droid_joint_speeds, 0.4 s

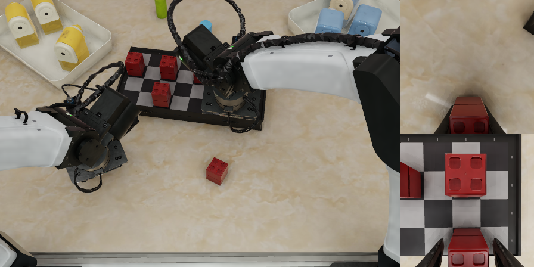R joints 45 113 78 -40 21 52, 339 -56 55, 41 -8 -91, -18 -98 1, 56. L joints -35 84 34 -26 -21 -58, 240 210 17, 39 17 -90, 42 -91 1, 31. Camera -127 3 713, 52 1 -85, -1 -100 -1

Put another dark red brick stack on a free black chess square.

[0.05, -0.11, 0.04, -0.16, 0.01, 0.05, 0.39, 0.01, -0.15, 0.19, -0.35, 0.01, 0.02, 0.72]
